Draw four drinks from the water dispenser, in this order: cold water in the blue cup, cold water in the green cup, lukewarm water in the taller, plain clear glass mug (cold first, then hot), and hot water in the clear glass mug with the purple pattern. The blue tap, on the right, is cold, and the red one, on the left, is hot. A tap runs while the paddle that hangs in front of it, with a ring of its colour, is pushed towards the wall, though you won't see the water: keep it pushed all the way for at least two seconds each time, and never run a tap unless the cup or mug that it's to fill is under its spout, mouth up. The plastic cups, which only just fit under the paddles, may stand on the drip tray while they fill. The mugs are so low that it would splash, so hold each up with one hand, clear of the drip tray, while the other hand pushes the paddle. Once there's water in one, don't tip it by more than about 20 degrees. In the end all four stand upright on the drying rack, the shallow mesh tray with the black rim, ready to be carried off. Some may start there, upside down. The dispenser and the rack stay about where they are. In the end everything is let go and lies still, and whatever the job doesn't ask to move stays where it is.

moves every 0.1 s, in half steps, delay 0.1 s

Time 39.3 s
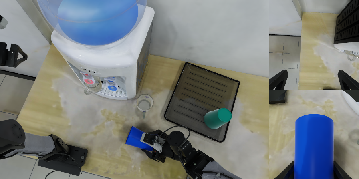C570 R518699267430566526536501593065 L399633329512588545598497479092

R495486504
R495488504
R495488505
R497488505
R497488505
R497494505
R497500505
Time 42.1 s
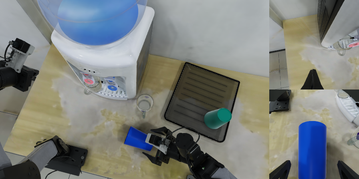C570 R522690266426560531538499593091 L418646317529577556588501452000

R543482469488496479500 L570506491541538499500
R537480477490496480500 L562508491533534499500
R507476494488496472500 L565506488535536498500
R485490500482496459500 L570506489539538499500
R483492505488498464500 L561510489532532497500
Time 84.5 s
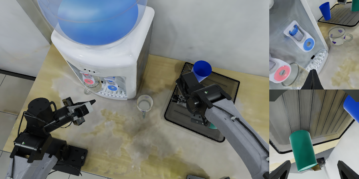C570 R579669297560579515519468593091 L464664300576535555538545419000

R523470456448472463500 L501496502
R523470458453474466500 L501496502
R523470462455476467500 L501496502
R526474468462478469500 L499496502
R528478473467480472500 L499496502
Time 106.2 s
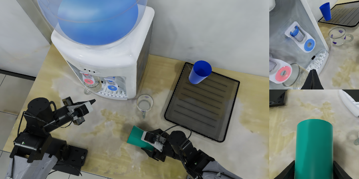C570 R518698267429565527537503593065 L464664301576534555538545419000

R490484501504496507490
R490482501504496507490
R490482501504496507490
R490482501504496507490
R490482501504496507490
R490482501504496507490
R492484502504498507490
R493484504504498507490
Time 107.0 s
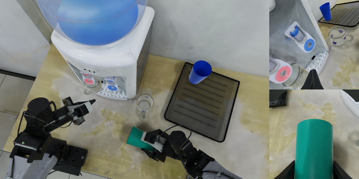C570 R517698267428564526536503593065 L464664301576534555538545419000

R495486504505500505490
R497488503
R497490503
R499492504
R500492506
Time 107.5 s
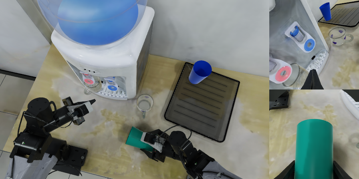C570 R517697267427563526535503593065 L464664301576534555538545419000

R500492506
R500498506
R500506506
R500506506
R501514504
R501516504
R501514504
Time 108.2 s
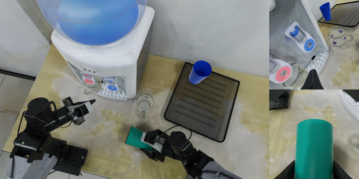C570 R517698267426562526535502594065 L464664301576534555538545419000

R501514504
R499512504
R501512504
R502514501
R506514500
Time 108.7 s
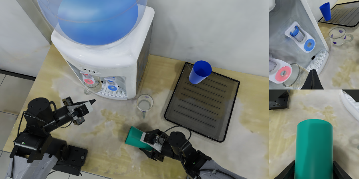C570 R516699268425561527535502594065 L464664301576534555538545419000

R506514500
R506514498
R506514498
R506514498
R506514498
R506514500
R506514500
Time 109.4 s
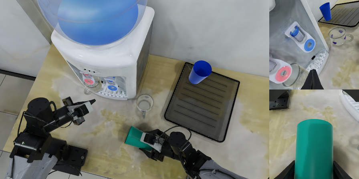C570 R516699268425560527535501594065 L464664301576534555538545419000

R508514500
R508514498496502495490
R508514498496502495490
R508514498496502495527
R508514498496502495527
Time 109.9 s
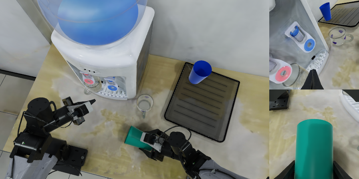C570 R515699268425560527535501594068 L464664301576534555538545419000

R508514498496502495520
R506510500
R504506501
R504506501
R504506501
R504506501
R518496497
R529484492
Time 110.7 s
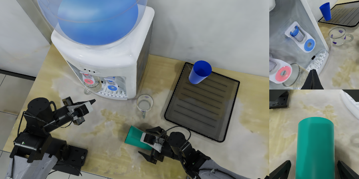C570 R516700267426561526535502594091 L464664301576534555538545419000

R542468486
R549456484
R558454477496496495500
R563460466493494490500
R532472472482492474500
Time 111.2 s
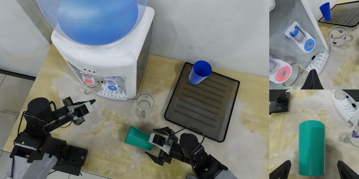C570 R526691266426560531539500592091 L464664301576534555538545419000

R496474485477490463500
R471474500477490455500
R471486506477496448500
R481492507478500444500
R485484513480502445500
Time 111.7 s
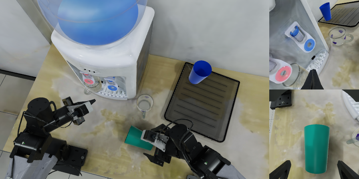C570 R520684266439577518534505594091 L464664301576534555538545419000

R487480514480504445500
R493482510480506443500
R495480505480504443500
R501478504477504442500
R504474501478504444500
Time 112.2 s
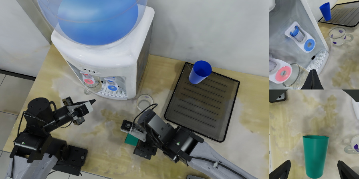C570 R510678271467594507534505594091 L464664301576534555538545419000

R510474499478504444500
R516482491479504448500
R520488490480502452500
R527504484485502461500
R529514484490502472500
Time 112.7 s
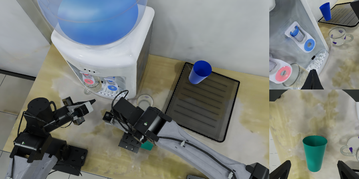C570 R504673273489599498535506593091 L464664301576534555538545419000

R529516484492502479500
R522514490496502485500
R518518491496502487500
R516522491496502487500
R514524492497500488500
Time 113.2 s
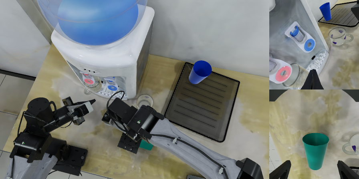C570 R505675272493600496536506593091 L464664301576534555538545419000

R513524494497500488500
R513518496497500490500
R512512497498500492500
R512508497500500492500
R510506497500500492500
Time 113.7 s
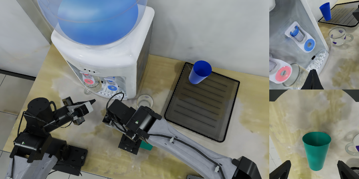C570 R506678271496600495536506593091 L464664301576534555538546419000

R510506497500500494500
R510506499498500494500
R510506499498502494500
R512506499498502494500
R512506499500502492500
R512506499500500492500
R510506499500500494500
R510506499498500494500
R510506499498500494500
R510506499498500494500
R510506499500500494500
R512506499500500494500
R510506499500500494500
R510504499498500494500
R508502500
R508502500
R508502500
R506502500
R507502502
R507502502
R506502500
R507518502
R505536503
R507550502
R504556505
R498554507
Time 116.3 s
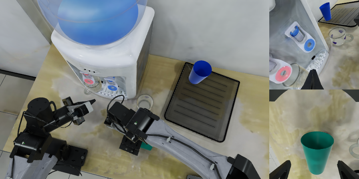C570 R507684270498600493537507593091 L464664301576534555538546419000

R496548507
R496534507
R498528507
R498524507
R501526504
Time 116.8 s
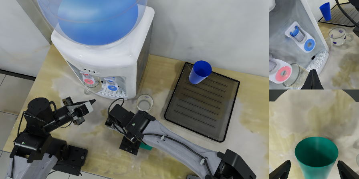C570 R506691271497600494537506593091 L464664301576534555538546419000

R502526501
R504520501
R502518501
R502520501
R504522501
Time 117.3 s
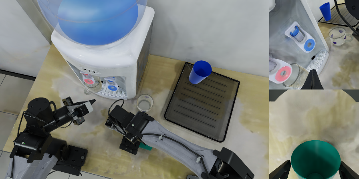C570 R506694271497600495537506593091 L464664301576534555538546419000

R506518498
R506512498
R504506501
R506506498
R506506498
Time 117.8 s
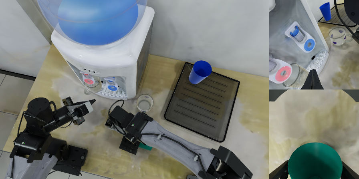C570 R505696271497600495537506593091 L464664301576534555538546419000

R508506498
R508506498
R508506498
R508506498
R508506498
R508506498
R506504498
R504502499
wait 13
R502500499500502500463 L491498498498500501500
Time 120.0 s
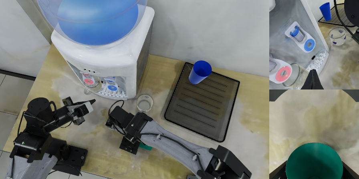C570 R506696271498600495537506593091 L464664301576534555538546419000

R502500499500502500463 L481494497496500499500
R502500499500502500479 L475492493
R502500499500502500479 L477486486495506495500
R502500499500502500479 L490488480495512495500
L498492478493514496500
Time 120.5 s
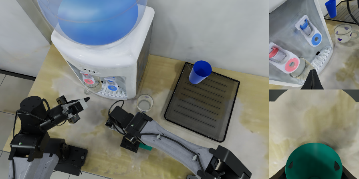C570 R506696271498600495537506593076 L458663302572535560543545422000

R502482499 L508494477495516495500
R502464499 L510494478495514495500
R499444502502502501490 L512494482496512495500
R495424505505504505490 L510494485496510495500
R485422515516512512490 L509494487497508497500
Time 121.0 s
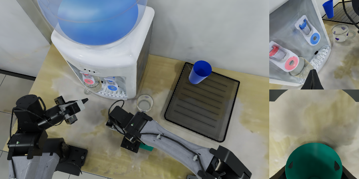C570 R506694271500600494538506592076 L457663301575535556540544420000

R480428518522520519490 L507494490497506497500
R476434524530526525490 L507494490497506497500
R469442530533532530490 L507494490497506497500
R465452537538534533490 L507494490497506497500
R456452544542536538490 L507494490497506497500
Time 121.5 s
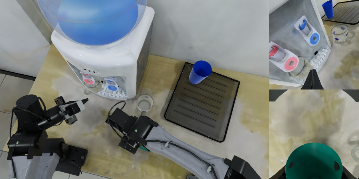C570 R506688271493600507550498586076 L457663301575535556540544419000

R452448549544538539490 L507494490497506497500
R449444554546540543490 L507494490497504497500
R445440557546540545490 L506498492
R447438556546540545490 L503500495
R447436556548540545490
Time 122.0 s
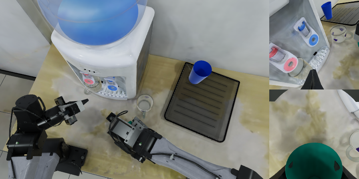C570 R501688274484594529568489573076 L458662300576535555539543419000

R447434556549540547490
R449432556549540547490
R452430557549542548490
R452430557549542548490
R455434554549542548490
